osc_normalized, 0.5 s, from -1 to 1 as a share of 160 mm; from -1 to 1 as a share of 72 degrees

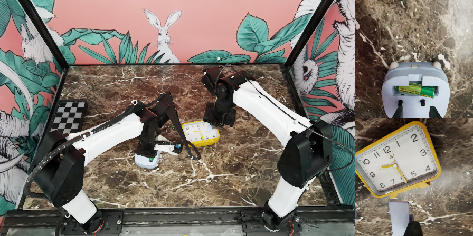R 302 -120 145, 2 8 -100, -27 -96 -9, 1. L 234 110 80, 1 0 -100, -98 20 -1, 27. Camera -83 20 836, 52 -1 -85, -1 -100 0

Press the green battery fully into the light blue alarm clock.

[0.000, 0.000, 0.000, 0.000, 0.000, 0.000, 1.00, 0.023, -0.015, -0.070, -0.001, -0.001, 0.007, 0.44]
